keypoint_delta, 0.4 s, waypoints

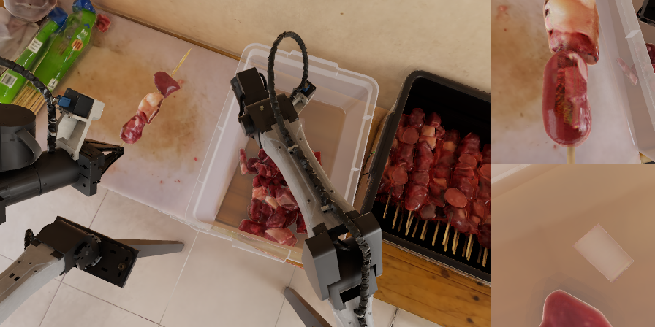R 90 704 267, 33 89 32, 71 -2 -70, 37. L -222 522 153, 49 74 46, 84 -26 -48, 3. Camera 742, 0 97 24, 100 0 0

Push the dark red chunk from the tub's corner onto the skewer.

R503498500516497499507496503 L500500500496501502504499498
